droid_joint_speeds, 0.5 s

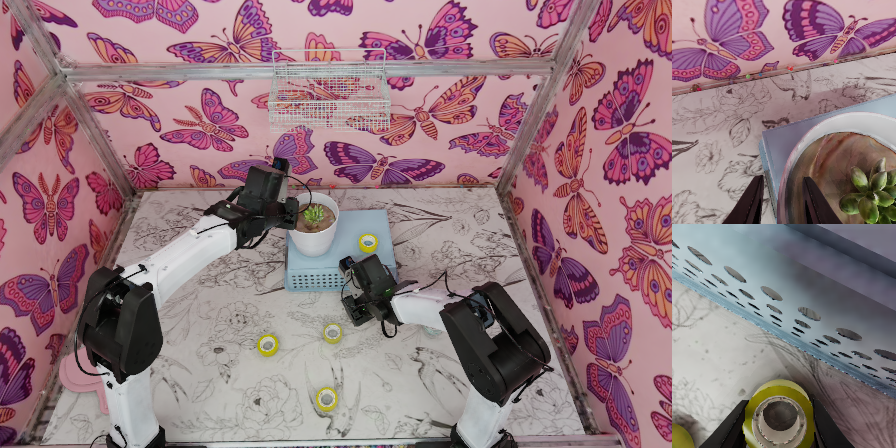R joints 30 100 49 -8 0 -1, 337 -104 17, 43 27 -86, 52 -85 0, 46. L joints -29 112 96 -24 -9 -10, 499 58 198, 74 -23 -64, -27 -96 3, 30. Camera -125 -51 892, 63 -1 -77, -2 -100 0

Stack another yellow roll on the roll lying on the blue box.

[-0.02, -0.29, 0.38, -0.68, 0.06, 0.08, 0.61, 0.04, -0.42, -0.23, -0.02, -0.03, 0.03, 0.67]
